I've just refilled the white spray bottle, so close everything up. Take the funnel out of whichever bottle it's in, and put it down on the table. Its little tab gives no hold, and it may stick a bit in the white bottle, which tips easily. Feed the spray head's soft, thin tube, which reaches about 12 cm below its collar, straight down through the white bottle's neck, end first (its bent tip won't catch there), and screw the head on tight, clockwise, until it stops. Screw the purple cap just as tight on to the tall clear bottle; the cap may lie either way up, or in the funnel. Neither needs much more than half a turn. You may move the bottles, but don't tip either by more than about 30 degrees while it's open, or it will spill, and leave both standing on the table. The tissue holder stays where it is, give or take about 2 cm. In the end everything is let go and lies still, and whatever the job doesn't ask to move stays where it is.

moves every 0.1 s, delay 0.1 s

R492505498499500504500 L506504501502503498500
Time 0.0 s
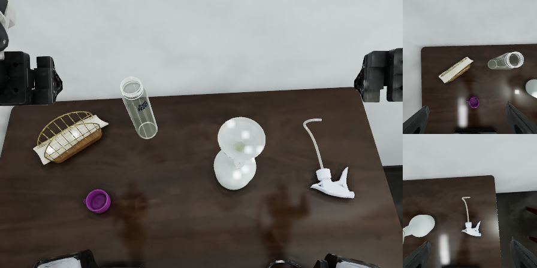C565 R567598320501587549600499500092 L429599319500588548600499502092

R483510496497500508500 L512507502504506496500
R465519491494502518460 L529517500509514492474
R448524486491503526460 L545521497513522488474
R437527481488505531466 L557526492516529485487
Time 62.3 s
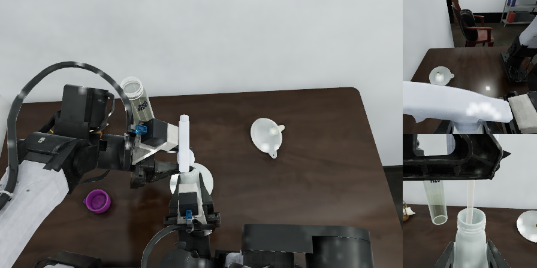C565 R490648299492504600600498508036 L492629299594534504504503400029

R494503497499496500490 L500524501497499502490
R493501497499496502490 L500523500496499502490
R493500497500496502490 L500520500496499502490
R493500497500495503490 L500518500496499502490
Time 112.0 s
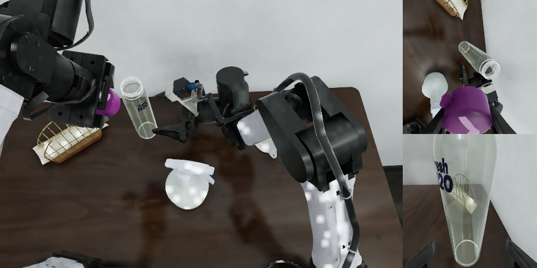C565 R466657339401512500500498600081 L456611318511594533517465592048

R487499497497496503500 L501502499
R487498496497495503500 L500502499
R488499495497495503500 L500502499
R491498496497496503500 L501502499
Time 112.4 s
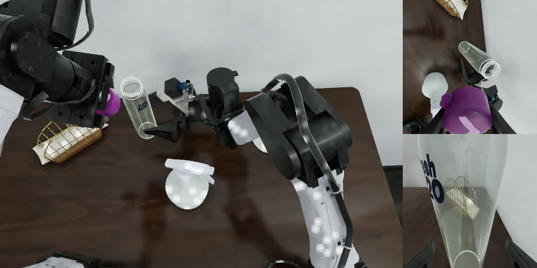C565 R462658339401510497497499600081 L456611318511594533517465592048

R492499495497496503500 L501502499
R493499495497496502500 L500502499
R492500495497495502500 L501502499
R494499495498496502500 L501502499
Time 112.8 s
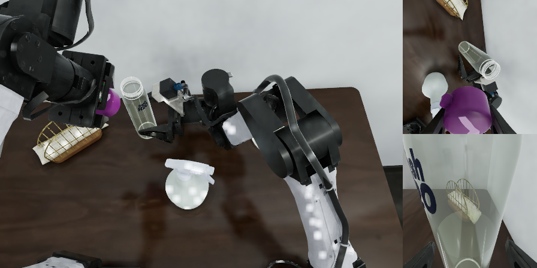C565 R459658339400508495495499600081 L456611318511594533517465592048

R497499495498497501500 L500502499
R499498496498497501500 L500502499
R500498497498498501500 L501502499
R500498497 L501502499
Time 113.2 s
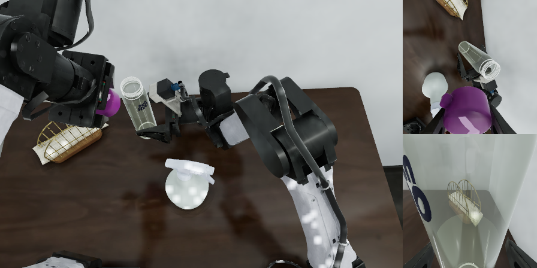C565 R458658338400507494494499600082 L456611318511594533517465592048

R500499496498498501492 L500502499
R500499496498498501492 L500502499
R500499496498498500484 L501502499
R501499496498498500484 L501502499
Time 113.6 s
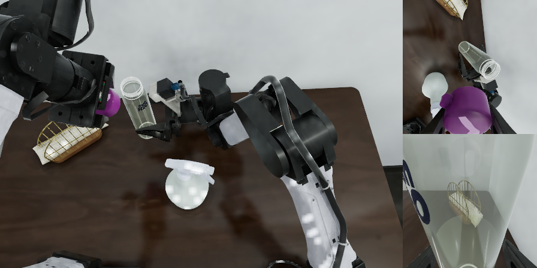C565 R458658338400507494494500600068 L456611318511594533517465592048

R501499497499498500484 L501502499
R501498497499498501484 L500502499
R501498497499498501484 L500502499
R501498499499499500484 L501502499
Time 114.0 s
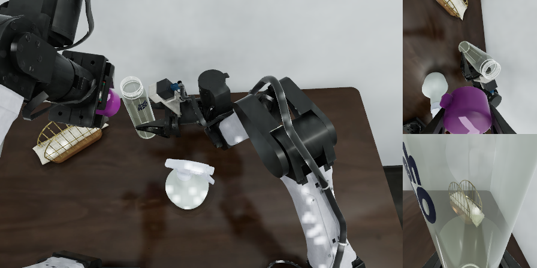C565 R458658338400507493493500600052 L456611318511594533517465592048

R501498499499499500492 L501502499
R501498499499499501492 L500502499
R501498498499499501492 L500502499
R501498498 L501502499
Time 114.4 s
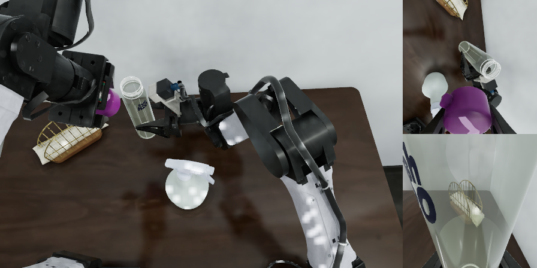C565 R458658338400507493493500600052 L456611318511594533517465592048

R501498498 L501502499
R501498499 L500502499
R501498498 L500502499
R501499498 L500502499
R501498498 L500502499
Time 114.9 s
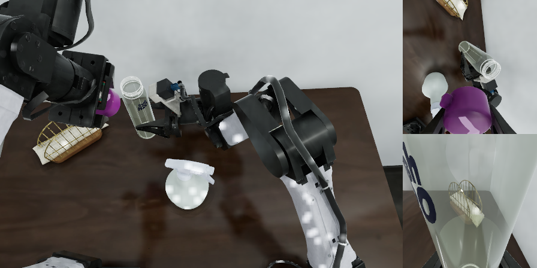C565 R458658338400506493493500600052 L456611318511594533517465592048

R501498498 L500502499
R501498498 L501502499
R501499498 L501502499
R501498498 L500502499
R501499498 L500502499
R501498499 L500502499
R501499499 L500502499
R501499498 L500502499
R501499498 L500502499
R501498498 L500502499
R501499498
R501499498
R501499498
